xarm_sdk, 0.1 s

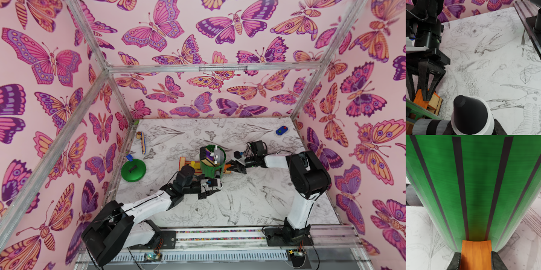R 329 -65 63, 0 93 -37, 100 0 0, 28. L 190 8 131, 14 -91 -38, -97 -6 -24, 31. Camera -105 73 888, 62 0 -78, -2 -100 -1
right.set_servo_cartesian([329.0, -64.5, 62.7, -179.6, -68.3, 89.4])
right.set_gripper_position(251)
left.set_servo_cartesian([190.4, 8.1, 130.7, -148.2, -63.4, -115.7])
left.set_gripper_position(282)

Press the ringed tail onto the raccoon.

right.set_gripper_position(0)
left.set_servo_cartesian([195.8, 8.9, 127.1, -150.3, -63.1, -114.4])
left.set_gripper_position(0)
